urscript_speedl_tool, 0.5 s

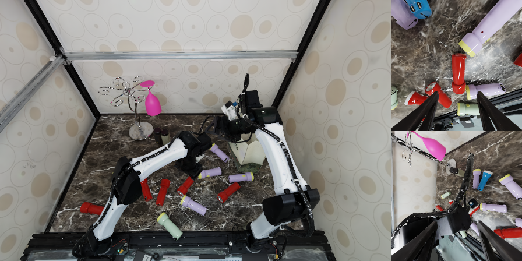R 79 558 453, -67 68 28, 73 67 12, 72. L -26 773 383, -3 100 -3, 81 1 -59, 69. Camera 878, 1 77 64, 100 -1 0

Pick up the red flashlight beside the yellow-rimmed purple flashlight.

speedl(in_tool([0.000, 0.000, 0.000, 0.00, 0.00, 0.00]), a=5) # right
rq_move(63) # right
speedl(in_tool([-0.003, 0.005, 0.127, 0.00, -0.02, -0.04]), a=5) # left
rq_move(71) # left
